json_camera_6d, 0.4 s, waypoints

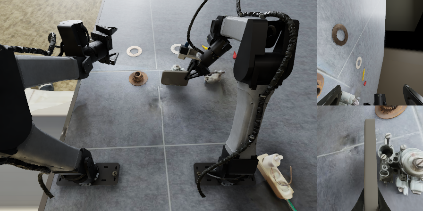R 124 -126 636, -63 55 54, 4 -67 74, 14. L -172 -252 577, 40 -59 70, 12 -72 -68, 93. Camera 560, 0 -50 -87
{"right": {"position": [0.124, -0.126, 0.636], "rotation": [-0.772, -0.488, -0.407, 0.037, -0.674, 0.738], "gripper": 0.014}, "left": {"position": [-0.172, -0.252, 0.577], "rotation": [-0.910, -0.355, 0.213, 0.122, -0.723, -0.680], "gripper": 0.093}}

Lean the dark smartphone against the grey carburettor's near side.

{"right": {"position": [0.125, -0.115, 0.654], "rotation": [-0.756, -0.514, -0.405, 0.029, -0.645, 0.764], "gripper": 0.000}, "left": {"position": [-0.172, -0.252, 0.578], "rotation": [-0.910, -0.354, 0.214, 0.122, -0.723, -0.680], "gripper": 0.093}}
